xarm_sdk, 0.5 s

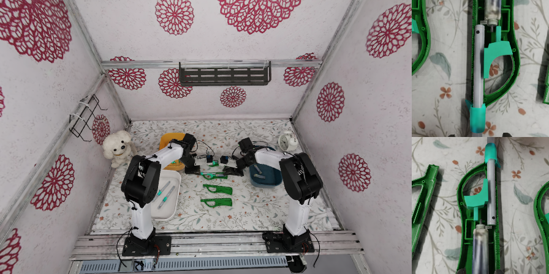R 328 -55 43, -3 71 -70, 100 3 -2, 21. L 335 88 46, 0 -40 -92, -100 -3 1, 33. Camera -121 56 880, 64 -1 -77, -2 -100 0
right.set_servo_cartesian([327.5, -54.9, 42.9, -178.5, -45.3, 90.5])
right.set_gripper_position(194)
left.set_servo_cartesian([335.0, 88.1, 46.0, 179.1, -23.3, -88.2])
left.set_gripper_position(308)

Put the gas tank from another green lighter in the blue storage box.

right.set_servo_cartesian([326.6, -58.8, 29.6, -178.4, -45.1, 90.3])
right.set_gripper_position(203)
left.set_servo_cartesian([335.5, 84.1, 26.5, 179.3, -23.4, -88.7])
left.set_gripper_position(311)
